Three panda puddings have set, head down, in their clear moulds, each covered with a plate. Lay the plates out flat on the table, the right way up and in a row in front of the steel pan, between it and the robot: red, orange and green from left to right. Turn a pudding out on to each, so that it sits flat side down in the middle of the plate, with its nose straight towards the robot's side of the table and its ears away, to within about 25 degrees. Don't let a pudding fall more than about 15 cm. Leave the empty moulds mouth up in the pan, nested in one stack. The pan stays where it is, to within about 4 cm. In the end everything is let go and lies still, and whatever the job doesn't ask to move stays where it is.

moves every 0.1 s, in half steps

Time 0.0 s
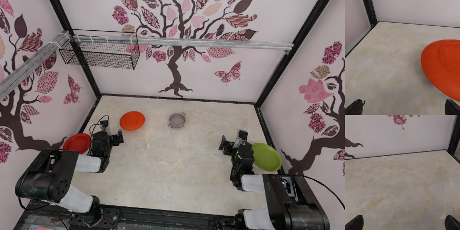C550 R578674359513525596599506485094 L417682373485536592599502516094

R473496503501490482492 L482506478488492525474
R446492505501480463491 L467512456477482549474
R403492509503466443480 L456510430464476572460
R370488511505456429485 L454504414457474585471
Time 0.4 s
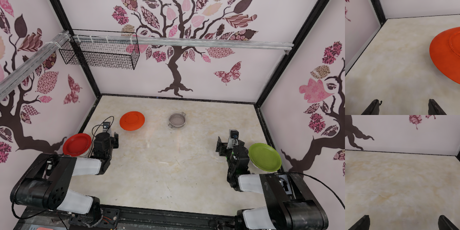C550 R568675360505526596599490498076 L414682368472539588595523520049

R355484514511450423487 L449502405450474590484
R352476517518448421495 L446506399443474589500
R354470521525450422500 L447506395437474586500
R354472521528450425500 L447504392433474582500
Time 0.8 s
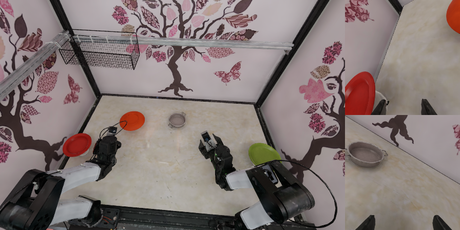C550 R543676361483525595585454527067 L410681355450541576577561517040

R349472520532450426500 L448496393429478581500
R348472518534448428500 L450486397424480580500
R345474515538448429500 L455476402427482571500
R343480514539446430500 L459472406429482563500
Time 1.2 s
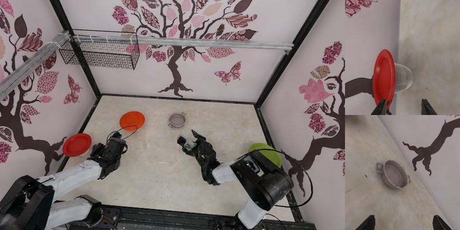C550 R518674363465522591554425539067 L407679344432544559553585497040

R342488510541446432500 L467472426444484549500
R339494507541444432500 L478476447456486539500
R337494503544444434500 L481482464473490527500
R336496502545442436500 L483484474485492519500
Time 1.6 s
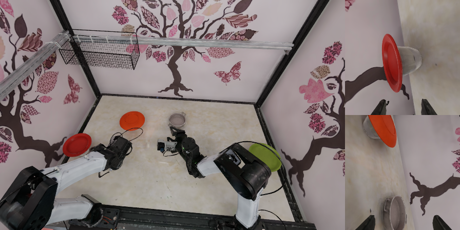C550 R493673366447518583517407531067 L405677338424544547541589481040

R342500507543448447500 L485484481494494513500
R348504513542454457500 L488484486498496511500
R371520526536468476500 L491484492499496510500
R394536536529478489500 L493482493499498510500
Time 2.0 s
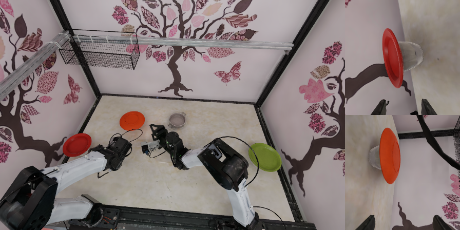C550 R471674370433514573494401514067 L404677337422543545539590480040

R421550539520488499500 L494484495499498507500
R438548538514492502500 L496490496
R459520522512494505500 L497494497
R473492508510496507500
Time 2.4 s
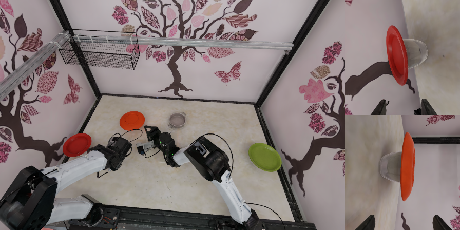C550 R464685376432514572491401510067 L404675336421541545536591480040

R483478498509496508500
R484476496509496508500
R484480496507496507500
R484482496506496505500
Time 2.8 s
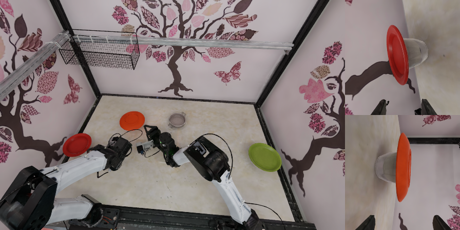C550 R463683377431510572493401508067 L404675336420541544536591480040

R487488496504496504500
R493498496
R497506497
R500508500
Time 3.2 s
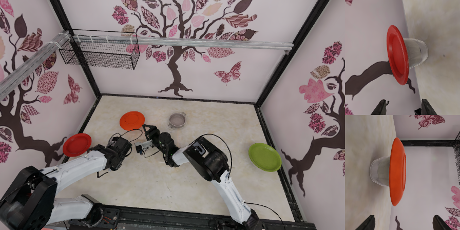C550 R462682376430508571494400506067 L404675336420541544536591480040

R500504500
hold
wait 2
R485506511501502501500 L488508527504506498500
R470512521503502503500 L477516555508510500500
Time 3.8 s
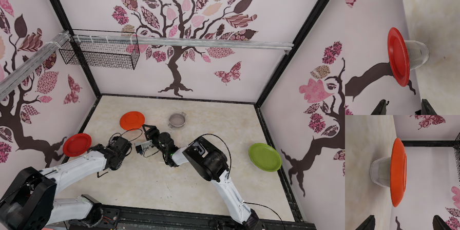C550 R460682377430507571495400505067 L403675338421541546536591481040

R470514521 L478518553508512500500
R470522524501502501500 L468528547503510500500
R470520527 L461532543500510500500
R466516537 L446544524494502500500
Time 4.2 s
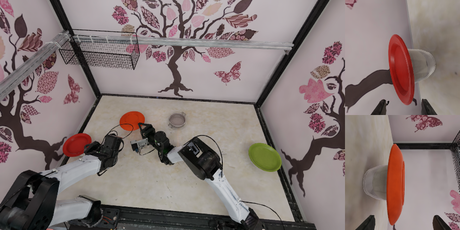C550 R454683381429503570498400502067 L396678343421539547536592484040

R466516537 L444552511489498501500
R469518537494502495500 L469538510490502499488
R472522534494502495500 L488524510494506497488
R483526522493502493491 L502516507497508497465
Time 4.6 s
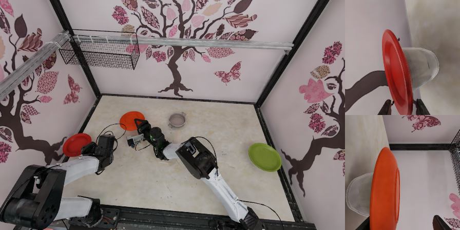C550 R448681387429500570500400500065 L390682344420540544535592481020

R495530512491502492491 L501516501497506497471
R506500503500502500473 L500518497496504499489
R508464500512502511478 L498518496496502499495
R507446501519504520478 L498496487487502499495
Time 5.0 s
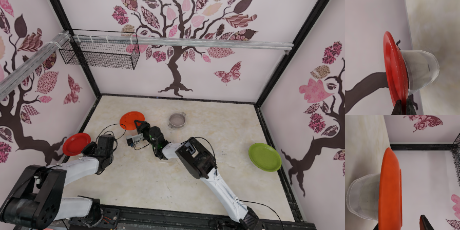C550 R447681387429500570500400500035 L390682344420539545535592482006

R506434503527504527489 L498472479479502500495
R504444504524504524488 L499444486487502499495
R502452504521502522493 L500422500500500497495
R503458503515502516500 L500432506
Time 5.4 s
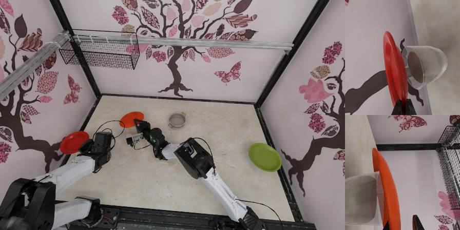C550 R447676388429488570509401491021 L391674344421542546536591479006

R503462503512502514495 L499458504
R503470503508502510495 L497482497
R503476503508502510481 L497490494
R502482504506502508484 L497488497
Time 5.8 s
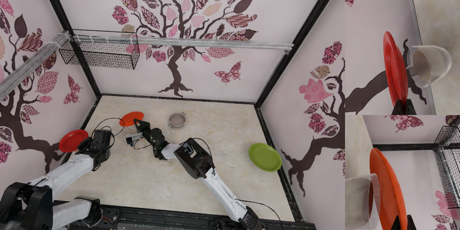C550 R447676388429486569510401490008 L391672344421543545536590477006

R502452504502502504493 L497486500
R502414504499502501494 L497484503
R503408503499502501494 L497484503507498501495
R503390503 L499484504507498501495
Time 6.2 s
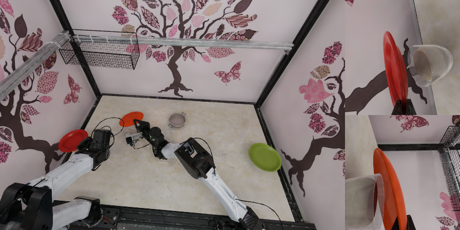C550 R446677388429491570506400493007 L391671344421543545536590477006

R506376500506502508494 L499490501
R508370500509502511494 L499494501
R510366498510502512494 L499496501
R510366498515502516494 L499496501
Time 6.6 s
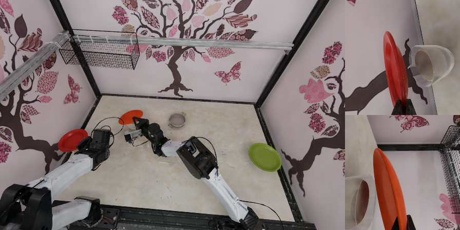C550 R446671389429494570504400496007 L391671344421542545536591478006

R511372497518502519494 L499496501
R511380497519502520494
R511380497519504520494
R511374497522504523494
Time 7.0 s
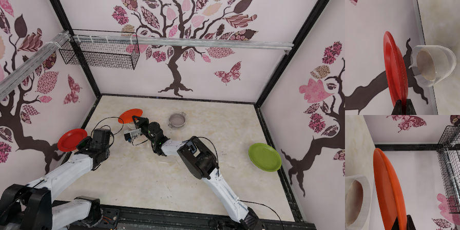C550 R446670389429494570504400495007 L390670344421541545536591479006

R511368497522502526494
R511362497524502527494
R511362497524502527494
R511364497522502526494
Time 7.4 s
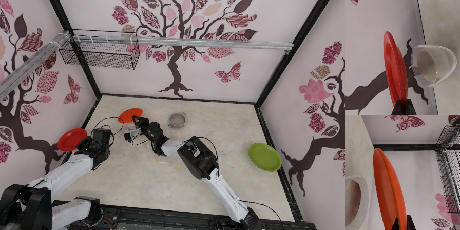C550 R446669389429492570505400494007 L390670344421541545536591480006

R511368497522502526494
R511370497521502525494
R511370497521502525494
R511370497521502525494
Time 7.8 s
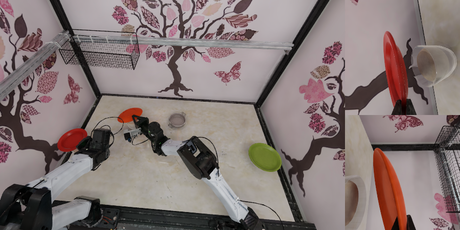C550 R446667389429491570506400493007 L390670344421541545536591480006

R511376497521502522494
R511392497518502519494
R508426497512502514494
R507474501505502507494
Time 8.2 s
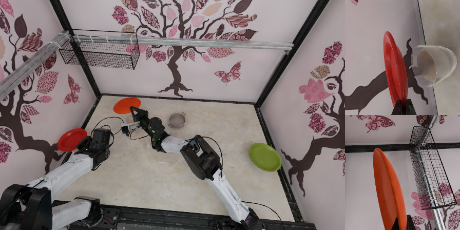C550 R447648388431475568518403482007 L390670344421541545536591480006

R502520504
R499546507491502492494
R498550509491502492494
R496548507491502492494
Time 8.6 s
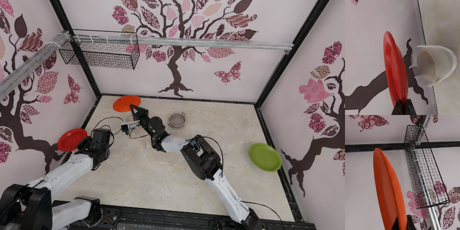C550 R447646388432473568519404481007 L390670344421541545536591480006

R497548506491500492494
R496544504491500492494
R497542503493500493494
R497536503494500495494
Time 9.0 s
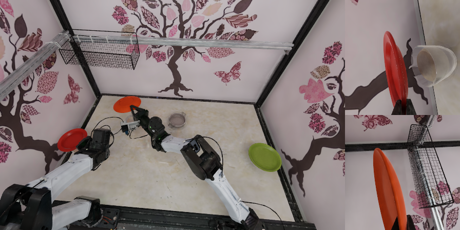C550 R447649388432475569517403483007 L390670344421541545536591480006

R499530501
R499518501
R500504500
R501492499
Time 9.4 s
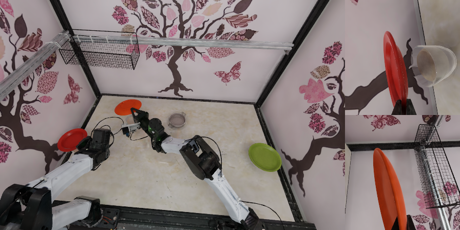C550 R447653388431479569515402485007 L390670344421541545536591480006

R501488499
R501490499
R501490499
R501490499
R501490499
R501490499
R501490499
R501490499
R501492499
R500492500
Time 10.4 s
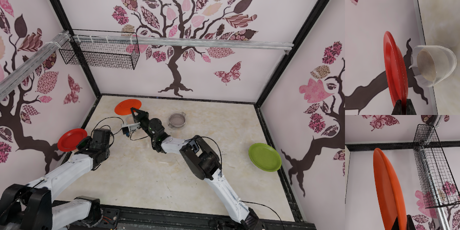C550 R447653388431478569516402485007 L390670344421541545536591480006

R500494500
R500496500
R500496500
R526484483496496507494
R549472467491494516494
R584468447478492521494
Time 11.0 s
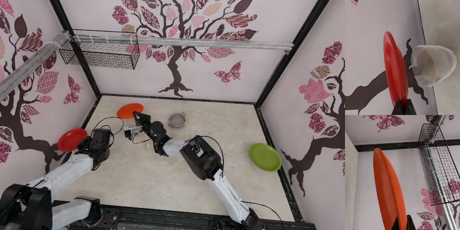C550 R451659385431484570515401492007 L390670344421541545536591480006

R605438439472490528494
R620412437454492550494
R622404438438492568494
R601434443414494579494
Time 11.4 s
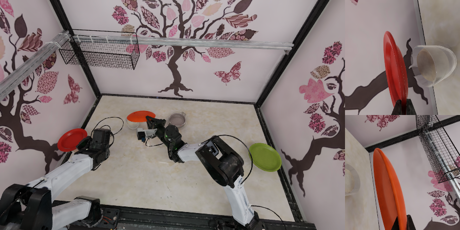C550 R470653375433490573533407518007 L390670344421541545536591480006

R580476448395496583494
R566506455383494580494 L528496493494512500495
R565528456376494576494 L553492486490522499495
R569534457375498575494 L597478489493538499495
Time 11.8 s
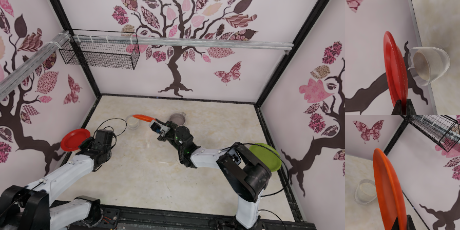C550 R482650367434502575563447557007 L396670344424542550534591475006

R570532456373500576494 L621464492499548499495
R567534453375506581494 L640468495501554499495
R567542450375512581494 L643474495501556499495
R566558446373520579494 L644486494500556500495
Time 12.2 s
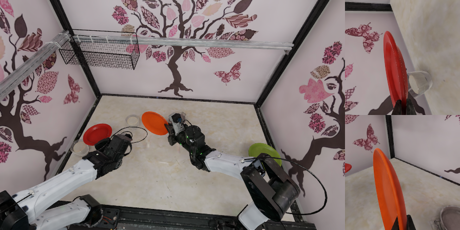C550 R494652362435517574576511564007 L421665345446543573526590466006

R566570446372524578494 L646492495500558500495
R563572446375528578494 L653498499503558497495
R561568445375530578494 L662506504505562494495
R559574448382534576494 L662524507507560490495
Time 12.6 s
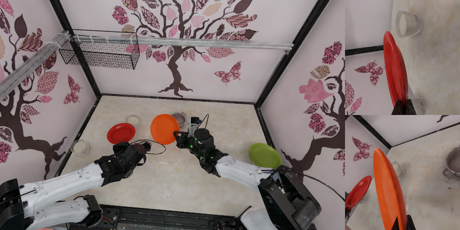C550 R505660355437533570567568529007 L445665344473543586515590460006

R557580452385538576494 L659538510509558487495
R549602461401536567494 L622568506507544490495
R542618468415534558494 L591588504507534493495
R524620476441524541494 L551598501505522494495
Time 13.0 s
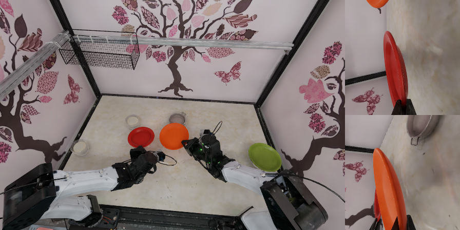C550 R515675350440545566543588479007 L462678345492543590507590458006

R509616487463514526494 L528600499504514496495
R500592492481504515494 L515580498501508496495
R496566496493500510494 L513560498501506496495
R494542497497498506494 L508542497501506496495
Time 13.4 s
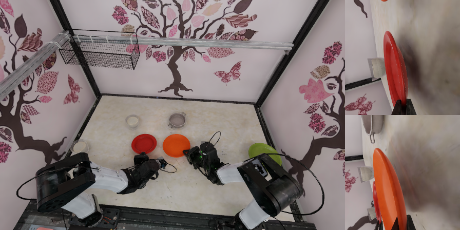C550 R517693348441552562536586463007 L463693345493544589503590456006

R496536496497496503494 L503540494500506500495
R497524494 L498530493
R497520492 L500516494
R498514490497494500514 L501504493500504500514
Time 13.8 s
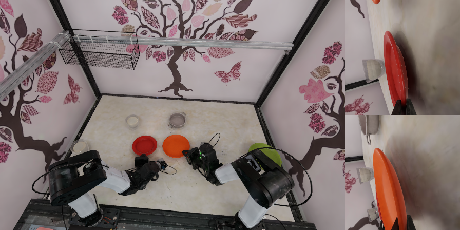C550 R516695349441550563535587464008 L463696345493544590503590456006

R498512490497494500511 L501502493500504500512
R499514489496494499509 L498504493499504501509
R504524484491496495500 L498504493
R505528483490496493500 L497504494
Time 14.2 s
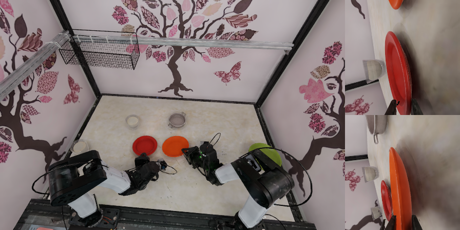C550 R515693350439547564533588467018 L464696345493544590504590456017

R505528483490496493500 L497504494
R505528483490496493500 L497504494
R505528486490498493500 L500504494
R505526488491498495500 L501502496
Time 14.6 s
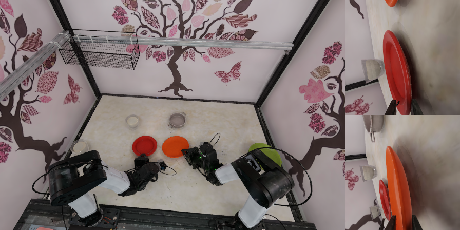C550 R515694349439549562534587465018 L463697344494544589502590456017

R505520491494498495500
R504514493
R503504497
hold
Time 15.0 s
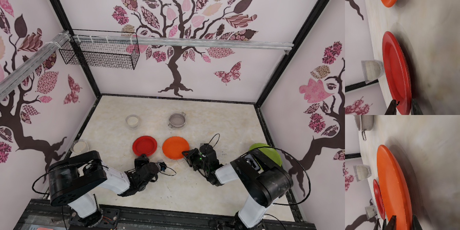C550 R516696347439552560536586463018 L463697344494545589502590456017

hold
R500496503
R500496503
R500496503
R499496501
R499496501
R499496501
R499496501
R515494487501500501505 L485502472493498507509
R531490469500500500506 L468504443484494515509
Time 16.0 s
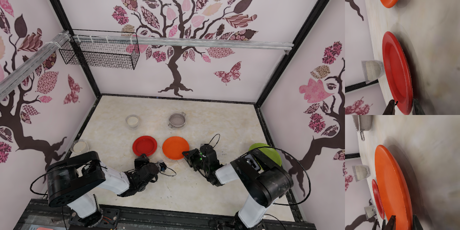C550 R517697346440553560537585462021 L464696342496545589501589455023

R552492437482498487509 L469456442477486498515
R559490418465496473505 L468412455474474481510
R570456442485498448508 L441416484490450461539
R585438464505500426506 L411452500501432452534
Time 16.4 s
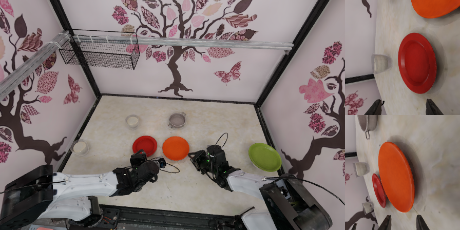C550 R525687340445558559545581462031 L464680337497549587524585453059

R601456476524500408509 L374512501505420459540
R612482475532502399506 L363524508510416460525
R619518462525498390505 L370512509522416455514
R620526458518498386500 L375502513530416452500
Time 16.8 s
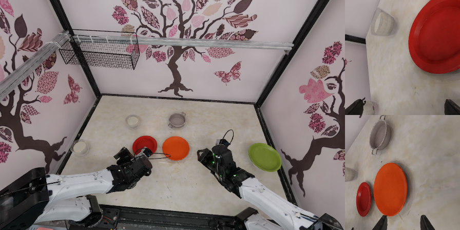C550 R538678338470563572575562477039 L446683339474550583557577471093

R621518459510496385500 L380496515537416450500
R618508459506496384500 L382494517540418450500
R616502459496494383500 L385492517547420451500
R614494461489492384500 L387490516552420452500
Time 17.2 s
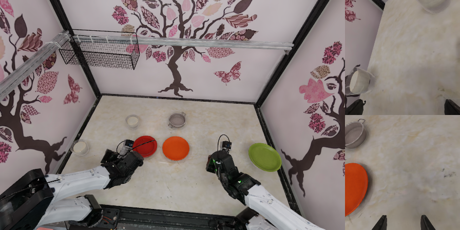C550 R552678332500567574597518484040 L428684341453545576578561512093

R613484462481492388500 L389488518556422454500
R610474465477492389500 L388488519559422456500
R606470464467490394500 L386494518559424462500
R604472463460490396500 L387494516562424465500
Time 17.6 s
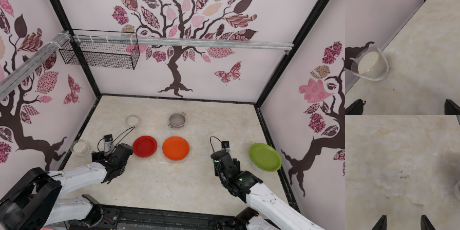C550 R565676329529567568595469491040 L411683345434539565575534556093

R606474461447490400500 L387496514562426470500
R607474460439490404500 L386496509561426475500
R606472461434492412500 L400498506549436482500
R599470463430492420500 L417496505538446488500
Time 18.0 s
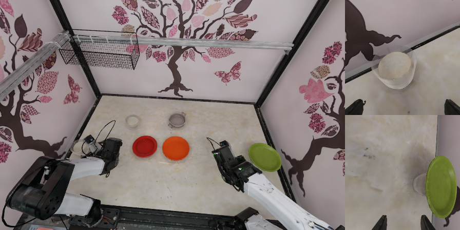C550 R578673325553567552574433509040 L394684345419535547553508585093

R584472471439496436500 L449492508527466495500
R570474477450500451500 L472492504516480501500
R546478482467500467500 L487494499506488503500
R528482485481500477500 L489496498502490504500
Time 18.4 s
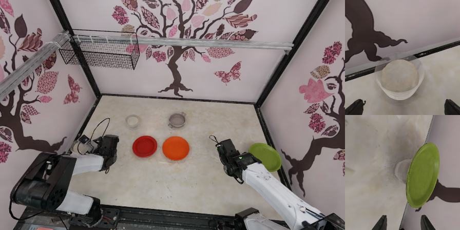C550 R587672324566565538560424525040 L391683347416533543546498589093

R516484488488500484500 L490498496499492504500
R514486488492502488500 L488500495497492506500
R512486490495502487500 L490500496496494504500
R511486491497502489500 L493500496497494503500
